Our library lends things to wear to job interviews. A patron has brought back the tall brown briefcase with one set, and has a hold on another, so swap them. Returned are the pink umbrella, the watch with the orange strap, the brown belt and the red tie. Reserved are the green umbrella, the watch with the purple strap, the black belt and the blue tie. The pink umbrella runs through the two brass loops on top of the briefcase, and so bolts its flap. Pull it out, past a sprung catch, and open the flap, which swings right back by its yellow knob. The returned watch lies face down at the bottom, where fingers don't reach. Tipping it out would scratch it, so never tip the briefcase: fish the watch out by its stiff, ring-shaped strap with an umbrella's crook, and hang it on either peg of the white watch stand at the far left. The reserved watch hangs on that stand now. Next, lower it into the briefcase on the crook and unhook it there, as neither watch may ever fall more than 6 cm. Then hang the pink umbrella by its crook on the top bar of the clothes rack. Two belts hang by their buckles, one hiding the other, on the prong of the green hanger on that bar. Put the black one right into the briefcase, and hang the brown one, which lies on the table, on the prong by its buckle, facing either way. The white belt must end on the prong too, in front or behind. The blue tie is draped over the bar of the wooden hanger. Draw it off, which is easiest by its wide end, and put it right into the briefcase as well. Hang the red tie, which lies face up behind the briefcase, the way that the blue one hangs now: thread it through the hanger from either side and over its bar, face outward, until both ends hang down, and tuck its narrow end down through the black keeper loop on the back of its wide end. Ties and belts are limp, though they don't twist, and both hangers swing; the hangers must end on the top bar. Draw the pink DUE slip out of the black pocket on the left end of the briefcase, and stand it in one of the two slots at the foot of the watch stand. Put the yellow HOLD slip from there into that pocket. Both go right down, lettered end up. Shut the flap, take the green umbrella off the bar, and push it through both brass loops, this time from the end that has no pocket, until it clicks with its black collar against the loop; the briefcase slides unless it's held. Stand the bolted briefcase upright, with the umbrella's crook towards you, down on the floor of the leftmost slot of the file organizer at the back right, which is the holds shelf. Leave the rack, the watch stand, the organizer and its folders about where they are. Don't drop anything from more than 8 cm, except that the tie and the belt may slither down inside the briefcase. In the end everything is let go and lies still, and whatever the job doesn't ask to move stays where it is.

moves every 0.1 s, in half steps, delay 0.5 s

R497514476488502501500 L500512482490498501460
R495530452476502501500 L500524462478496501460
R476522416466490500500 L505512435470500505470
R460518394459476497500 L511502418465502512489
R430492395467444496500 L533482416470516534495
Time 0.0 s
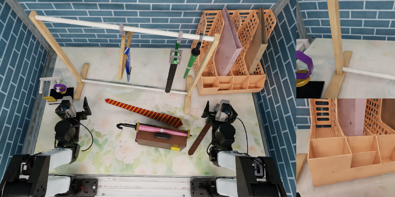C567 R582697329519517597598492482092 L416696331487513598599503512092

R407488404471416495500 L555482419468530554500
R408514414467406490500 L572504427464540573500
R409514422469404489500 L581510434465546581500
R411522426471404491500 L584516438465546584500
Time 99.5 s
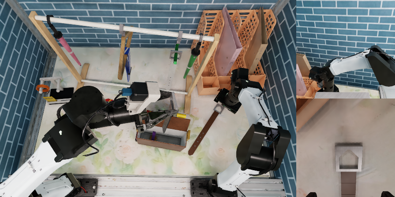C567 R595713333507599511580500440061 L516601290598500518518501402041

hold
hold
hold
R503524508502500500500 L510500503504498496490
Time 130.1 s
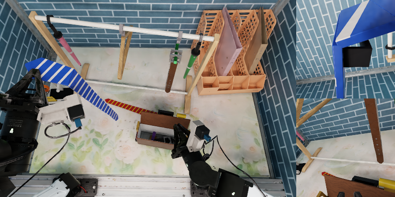C567 R523653292467520592590535525010 L445588300504493600476597507003

R497492508500502498500 L554492482501490492497
R503488506 L561492485499492494497
R503488506 L565498487500494496497
R503488506 L565496487
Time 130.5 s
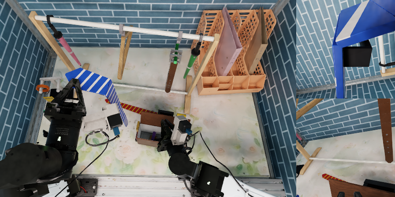C567 R515658298469521593591535522010 L462592298503496600473596505003

R503488506 L565498485
R503488506 L565496485500496498497
R502490504 L567496484
L567496484
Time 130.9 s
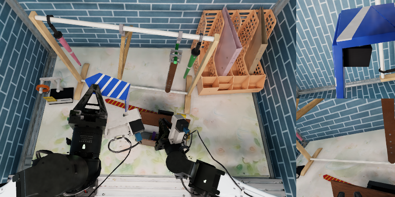C567 R514659298469521593591535522010 L473592295502496600475597505003

R500504502 L569498484498498500497
R500504502 L559500487
L547500491498500502497
L524506499498502504497
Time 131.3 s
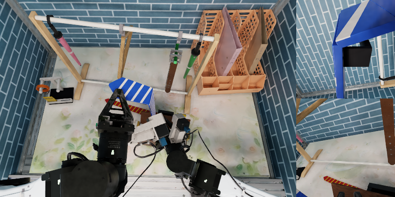C567 R514657299470521593591535522010 L486593293501496600475597504003

L511506505499504506497
L504506504501502506497
L506504501
L506504501
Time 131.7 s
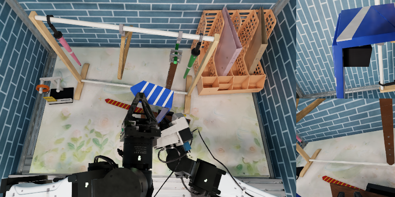C567 R514658299470522593592534521010 L498592291501496600476597504003

L504504502
L504506502
L504506502498504504497
R519506490500502500500 L496510498500504496497
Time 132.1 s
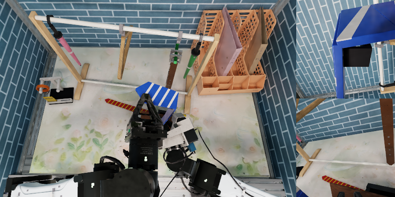C567 R514657299470522593592534522010 L499592291501496600475597504003

R540514477500504498500 L484512498501504488497
R557518469497504494500 L482526498503502488497
R567530468495506491500 L484532498502500486497
R581532467489502475500 L488534497502500486497
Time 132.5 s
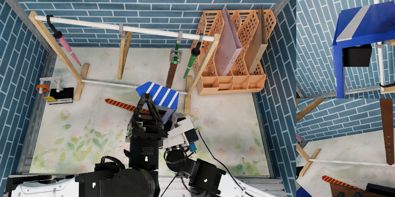C567 R514657299470522593592534522010 L499592291501496600475597504003

R597536465483500460500 L492536499501500488497
R614530461481500454500 L492540499501500490497
R622520458480500452500 L492540499501500490497
R620514456480498452500 L492540497501500490497
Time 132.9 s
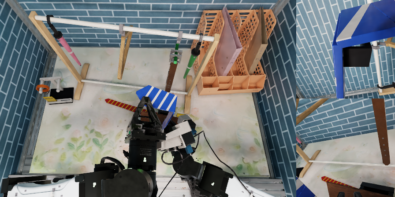C567 R519656297470521593591535521010 L499598290503496600474596504003

R616518455480494452500 L492540497501500490497
R606512458483494456500 L492534497501500492497
R594510459486492461500 L492528497500500496497
R575508473489498471500 L500514500500500498497
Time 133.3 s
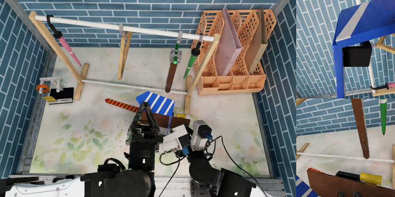C567 R536654291474529592595524519010 L498607291503496600474596504003

R561508487490506479500 L508504501500500500497
R525514493490500485500 L508500501
R503514494493494491500 L508500501
R491514495495490494500 L508500501
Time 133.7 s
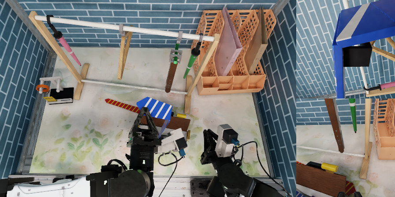C567 R552651286481535591598512516010 L498615291503496600473596504003

R494512497498494496500 L508500501
R494510497 L508500501
R496508498 L506500501
R500508500 L504498500
